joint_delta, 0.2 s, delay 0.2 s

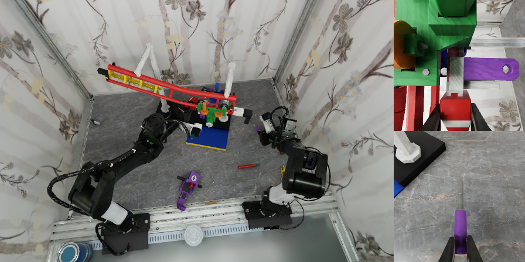R joints -22 86 37 -1 -29 -30, 351 -358 65, 69 24 -69, 33 -95 0, 14. L joints -36 92 54 39 11 89, 381 -17 291, 67 -74 1, 2 1 -100, 33. Camera -129 -4 961, 50 -3 -86, -10 -99 -2

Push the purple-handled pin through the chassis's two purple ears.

R500500500500500500487 L506475480494500504514
